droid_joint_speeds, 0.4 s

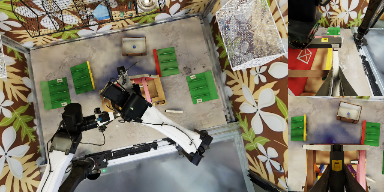R joints 45 112 113 -70 18 39, 350 -19 216, 44 2 -90, 5 -100 0, 28. L joints -22 75 53 -27 54 42, 240 58 215, 5 -89 -44, -100 -6 2, 11. Camera 248 -70 867, 8 -2 -100, -21 -98 0

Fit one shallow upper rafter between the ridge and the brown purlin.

[0.00, 0.00, 0.00, 0.00, 0.00, 0.00, 1.00, 0.00, 0.00, 0.00, 0.00, 0.00, 0.00, 1.00]
